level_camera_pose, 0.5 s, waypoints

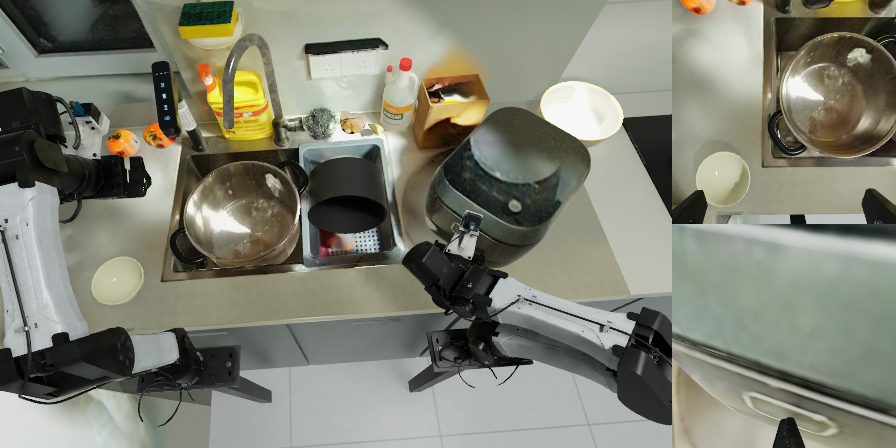R 254 775 366, 35 43 83, 92 -2 -38, 0. L -393 569 382, -3 88 48, 100 0 7, 95. Camera 893, -2 89 46, 100 2 0
R564694342535543583592498462000 L402642345497588548600500507095

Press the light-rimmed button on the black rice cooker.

R560688340535541584593499463000
